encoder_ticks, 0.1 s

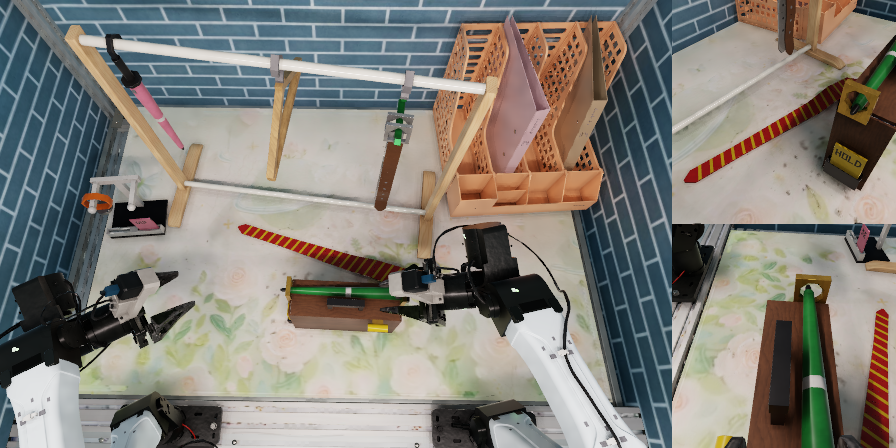R joints 14 72 52 -45 -63 -64, 212 -102 221, 0 91 -42, 100 2 5, 39. L joints 29 56 46 -64 69 71, 215 246 231, 54 -77 -34, -82 -58 1, 60. Camera 53 -17 922, 38 0 -92, 1 -100 0
2206,2867,2640,1540,1337,1319,39,2378,2684,2569,1325,2828,2861,60

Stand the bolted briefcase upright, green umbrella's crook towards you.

2206,2864,2639,1510,1351,1330,40,2378,2687,2569,1330,2824,2868,60
